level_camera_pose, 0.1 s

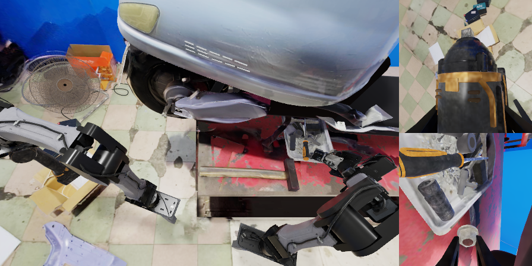R 551 712 316, 22 60 77, 23 -80 56, 22. L -573 551 275, -50 85 16, 75 34 57, 65. Camera 812, 0 86 51, 100 0 0
R638678329522560577523420556022 L357638319450585516575534557065

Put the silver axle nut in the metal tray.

R641685335515562577526422557000 L355637319447583517574536557024
